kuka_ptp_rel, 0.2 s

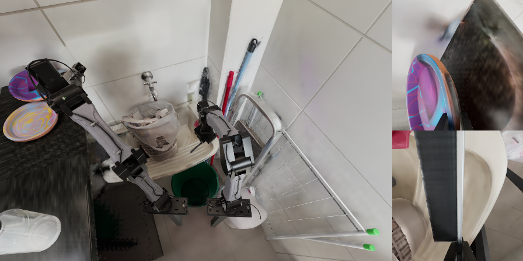R joints 19 103 80 -64 -6 63, 311 -21 99, -1 12 -99, -69 -72 -8, 6. L joints 51 105 143 -62 0 73, 300 517 476, 57 70 -43, -4 -50 -87, 12. Camera -150 3 939, 53 1 -85, 3 -100 0

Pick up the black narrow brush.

R: PTP_REL {A1 0.92, A2 0.02, A3 3.90, A4 -1.16, A5 -1.94, A6 -2.03}
R: GRIP(0.0)
L: PTP_REL {A1 2.67, A2 -2.11, A3 -1.40, A4 -0.97, A5 2.70, A6 1.18}
L: GRIP(0.0)
